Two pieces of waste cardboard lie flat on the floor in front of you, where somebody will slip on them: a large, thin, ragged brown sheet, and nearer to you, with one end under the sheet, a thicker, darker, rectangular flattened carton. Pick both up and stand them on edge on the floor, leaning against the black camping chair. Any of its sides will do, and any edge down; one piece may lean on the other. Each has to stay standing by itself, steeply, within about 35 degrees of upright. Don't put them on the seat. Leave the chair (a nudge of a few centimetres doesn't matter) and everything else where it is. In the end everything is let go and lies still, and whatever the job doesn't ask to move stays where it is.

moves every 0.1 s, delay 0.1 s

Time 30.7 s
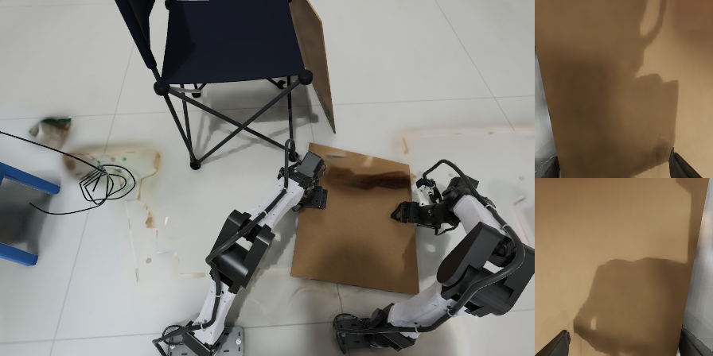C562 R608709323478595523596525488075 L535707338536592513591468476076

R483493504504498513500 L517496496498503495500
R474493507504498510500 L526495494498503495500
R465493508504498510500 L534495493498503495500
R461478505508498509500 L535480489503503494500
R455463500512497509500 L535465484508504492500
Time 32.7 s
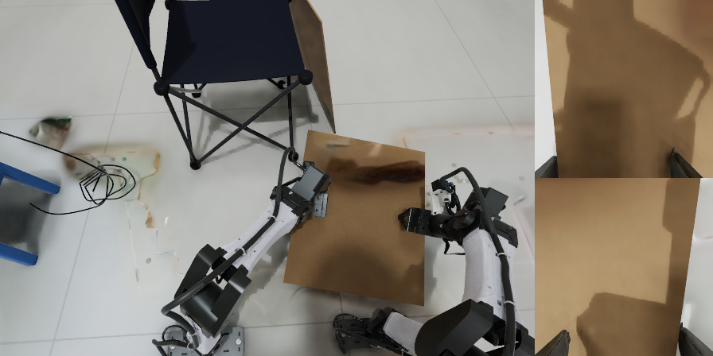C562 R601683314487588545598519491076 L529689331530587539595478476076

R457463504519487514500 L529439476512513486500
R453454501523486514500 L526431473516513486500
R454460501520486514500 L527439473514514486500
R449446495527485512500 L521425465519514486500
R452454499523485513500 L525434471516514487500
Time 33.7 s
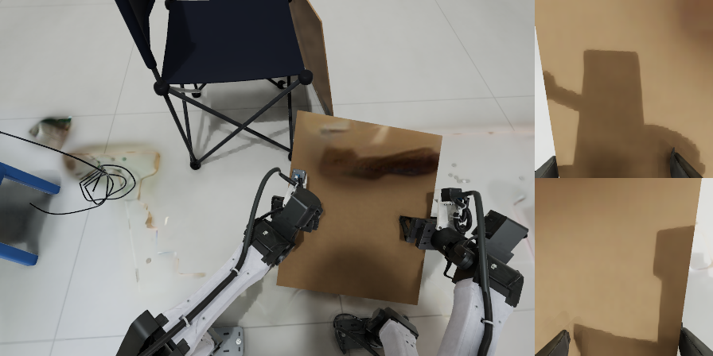C562 R592662308493569572599511500076 L519666322531567568595485472076

R428463502521479516500 L503442478518515490500
R428468502517479517500 L503443483518515490500
R426473506516479516500 L502449487517516491500
R424475505515478515500 L500453487516516491500
R424477504513478514500 L500453489516518491500
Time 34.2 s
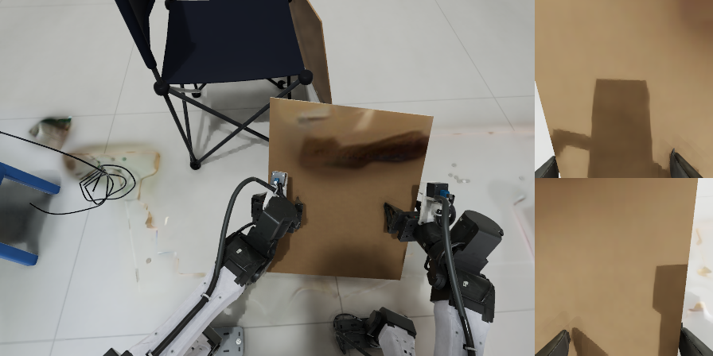C562 R580654314490552585599507507076 L507658323526554580596491475076

R424480506512477513500 L500457492516518492500
R426484506510477513500 L503461492514519492500
R427486506509477512500 L504463493514520493500
R427487507509477511500 L503463494515520494500
R429487506508477510500 L506463493515520494500
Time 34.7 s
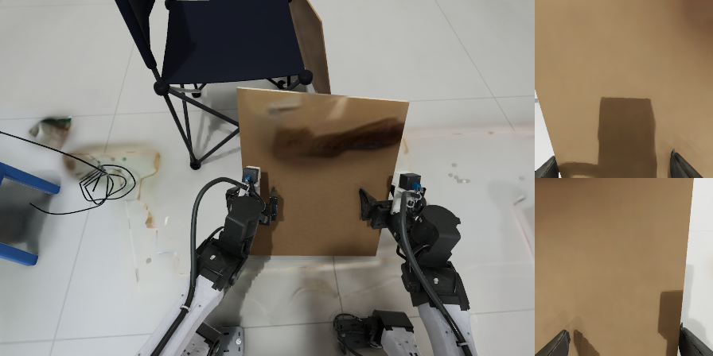C562 R563650324484536592599507515076 L490653328519542589598495481076

R429487506508477508500 L506463493515521495500
R428487506509477507500 L506462494516521496500
R430487505508477507500 L508462494516522496500
R431488504508477506500 L509463494517522497500
R430487505509477505500 L508463495517522498500
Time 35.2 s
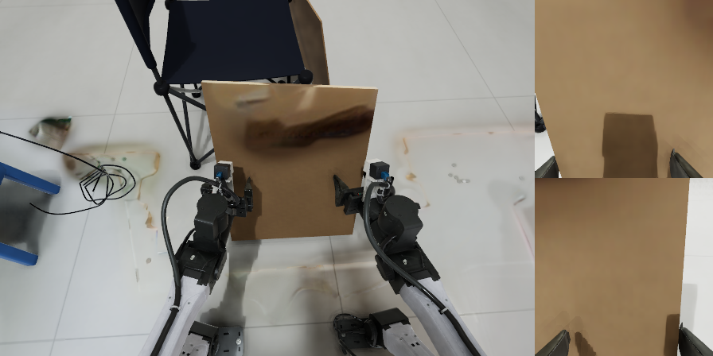C562 R550648333478525594598507521076 L476651333514533593599496486076

R431486504509477504500 L509463495517521499500
R434486503508477503500 L508464496517521499500
R435481504510477503500 L505466497517521500500
R436474505512477503500 L502471498515520501500
R437469507514478503500 L499475499514518502500
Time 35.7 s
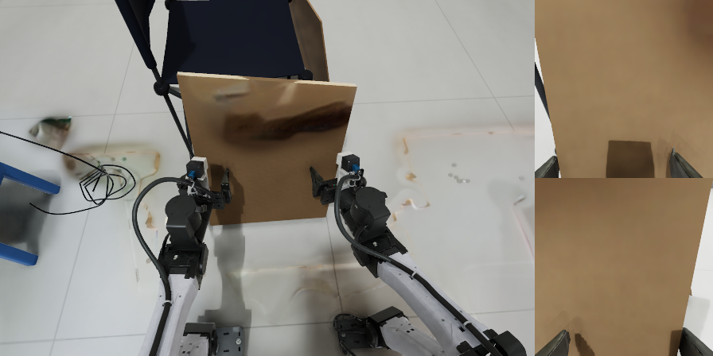C562 R534652343470517594595506529076 L461647338513518598599498487076

R438464509516479503500 L496475501514517502500
R441463509516480502500 L495475500514516503500
R448474508514481501500 L497486501512515503500
R455484509514483501500 L498495502511513503500
R466494506511485500500 L503504501509512503500
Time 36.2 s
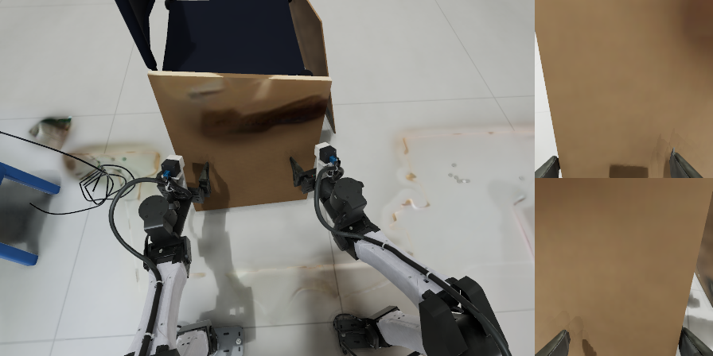C562 R522652352462507592592504538076 L448647343515506599599500485076

R473499502508486500500 L506508499506511503500
R480498501506487500500 L507506499504510502500
R482506502503487499500 L505512501501509501500
R483507505499488498500 L503512505496507500500
R485507509495489498500 L501509508493506499500
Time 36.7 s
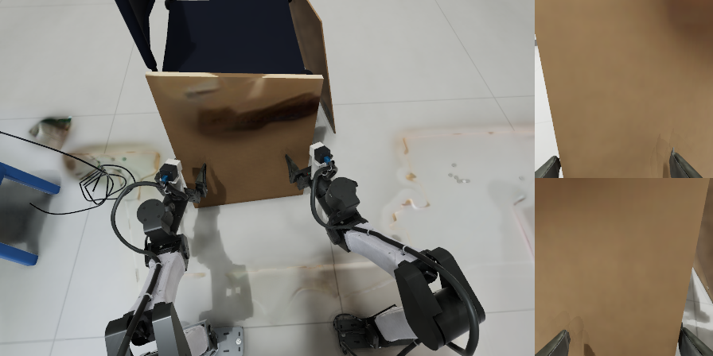C562 R520656356458500591591502542076 L446653346521501598598502479076

R486503512493490498500 L499497511494505500500
R487499513493490499500 L497484515496505500500
R495496509496491501500 L491480508500504501500
R503493505499492502500 L485477502504503502500
R512489502500494502500 L480474496505503503500
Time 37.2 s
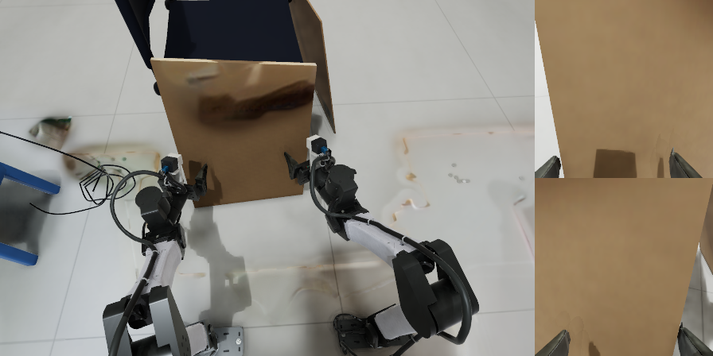C562 R519660361454510588589503546075 L445661350525514596597495476076

R519487501501495502500 L472469494506501504500
R523476492502497502500 L474455486508500505500
R523465482503498502500 L480446478509500505500
R518443476504499502500 L487424475510500506500
R512447484506499502500 L492425482512500508500
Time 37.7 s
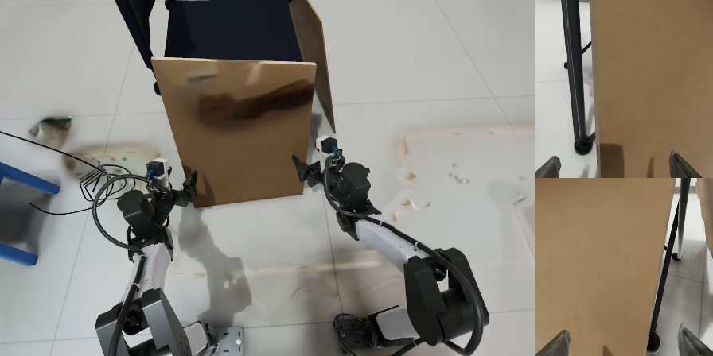C562 R525659358450515585586506550075 L438661345528519594596489474076

R512438487507500502500 L493414485514499509500
R510452494505500502500 L493434489511499508500
R509454498508501503500 L492444491511498508500
R507459500509501503500 L493455493511498508500
R506469501507501502500 L493461494510497507500
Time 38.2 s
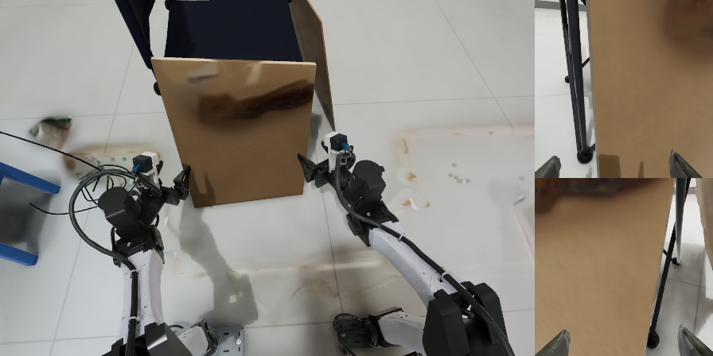C562 R527650353449515584586506551075 L438648342529516594595491472076

R506469501507501502500 L493461494509497507500
R506469501507501502500 L492461494509497507500
R505473500506501502500 L494466495509497506500
R503483500504500501500 L496478496506498504500
R502494500 L498492499
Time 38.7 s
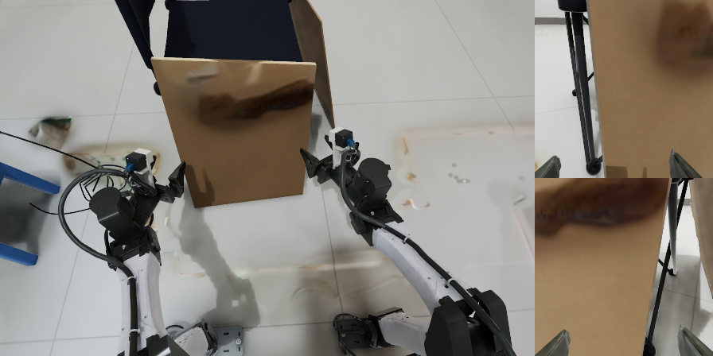C562 R528643354449510586586505551075 L436640341527511596596497473076

L497498500
L498499500
hold
hold
hold
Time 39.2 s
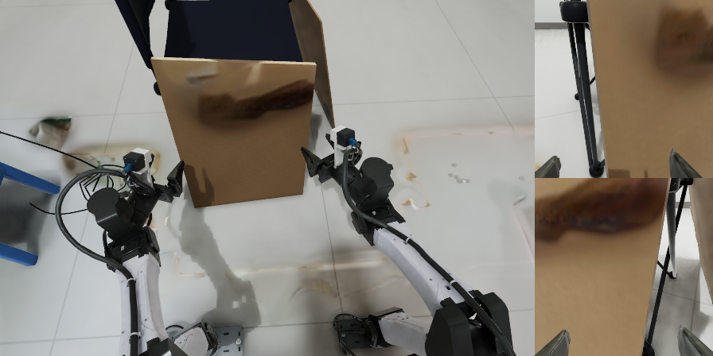C562 R528642354449509585586505551075 L436638340527510596596499473076

hold
hold
hold
hold
hold
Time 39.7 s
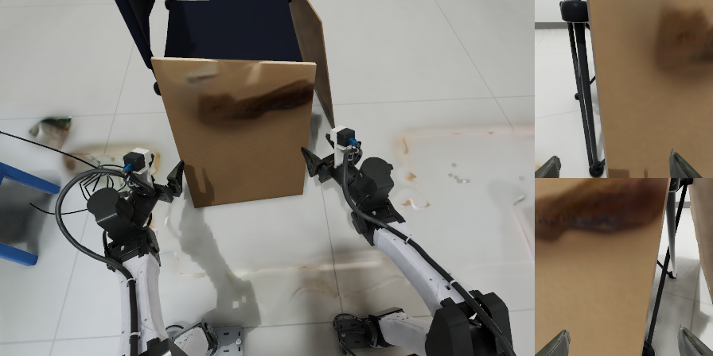C562 R528642354449509585586505551075 L436638340527510596596499473076

hold
hold
hold
hold
hold
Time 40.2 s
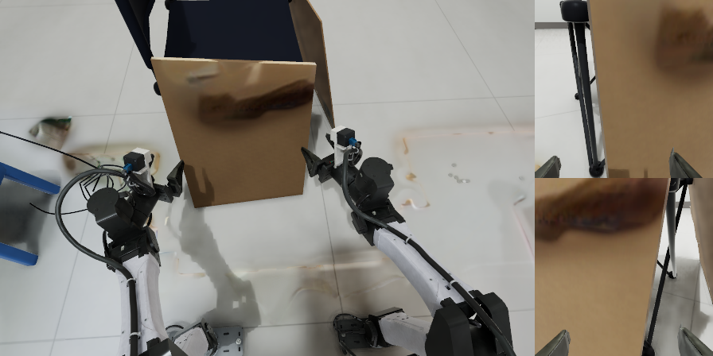C562 R528642354449509585586505551075 L436638340527510596596498473076

done
